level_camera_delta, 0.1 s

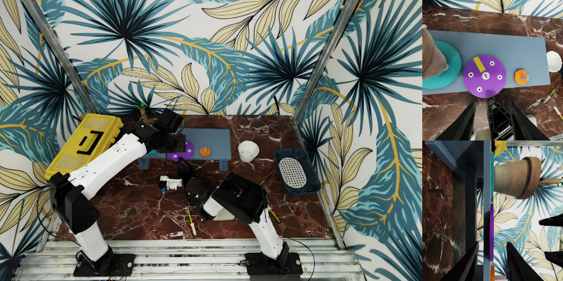R -112 758 479, -39 0 92, 1 -100 0, 44. L -121 661 497, 18 84 51, 98 -17 -6, 50. Camera 882, 2 78 62, 100 -2 0

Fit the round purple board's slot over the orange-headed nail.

R500501505500500500501 L500500500500500500499
